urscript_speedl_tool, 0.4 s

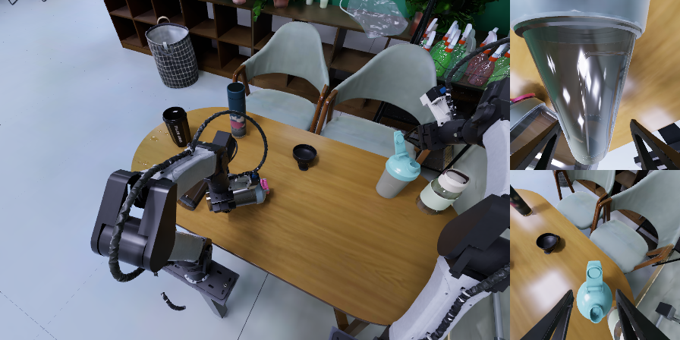R 448 464 502, -20 70 69, 95 -4 32, 58. L -93 651 420, 5 98 18, 23 17 -96, 92. Camera 714, 0 78 63, 100 0 0

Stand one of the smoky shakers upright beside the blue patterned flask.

speedl(in_tool([0.000, 0.000, 0.000, 0.00, 0.00, 0.00]), a=5) # right
rq_move(95) # right
speedl(in_tool([-0.001, -0.001, 0.028, 0.00, -0.01, 0.00]), a=5) # left
rq_move(1) # left
